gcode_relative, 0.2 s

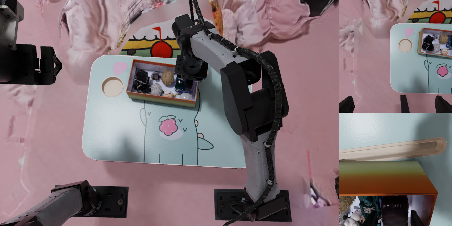R 401 -54 66, 0 1 -100, -15 -99 -1, 39. L 272 277 397, 45 1 -89, -1 -100 -1, 93. Camera 57 3 819, 28 1 -96, 2 -100 0

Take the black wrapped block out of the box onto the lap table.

T1 G91 G1 X-0.7 Y-0.5 Z-0.9 A0.0 B0.3 C0.0 S32.1
T2 G91 G1 X6.8 Y-15.1 Z-14.7 A0.0 B1.0 C-0.1 S87.8
